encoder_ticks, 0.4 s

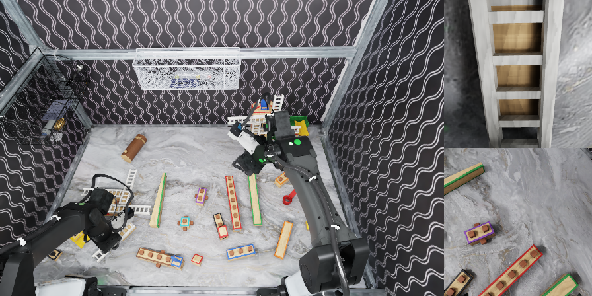R joints 11 87 91 -58 -28 -36, 360 -159 280, 41 56 -72, 81 -58 2, 70. L joints 1 74 35 -50 0 34, 175 291 28, -1 1 -100, -62 -78 0, 45. Camera -101 -108 914, 62 1 -79, 1 -100 -1
2173,3041,3087,1389,1731,1643,70,2063,2895,2443,1476,2051,2440,45

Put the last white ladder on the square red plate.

2173,3041,3087,1389,1731,1643,70,2064,2916,2435,1499,2053,2429,46
